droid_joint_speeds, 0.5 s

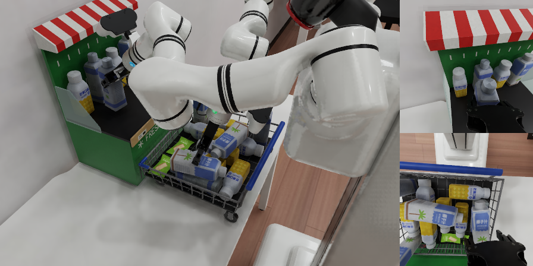R joints 105 115 -142 -75 68 84 -78, 271 93 188, 30 3 -95, -10 99 0, 61. L joints -66 -92 120 82 -33 -67 -54, 564 52 306, 72 -18 -67, -24 -97 0, 46. Camera 6 646 783, 33 -68 -65, -90 -44 0

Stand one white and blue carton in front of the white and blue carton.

[-0.03, 0.08, -0.24, 0.21, 0.01, -0.28, -0.05, 0.00, 0.00, 0.00, 0.00, 0.00, 0.00, 0.00, 0.00, 0.97]
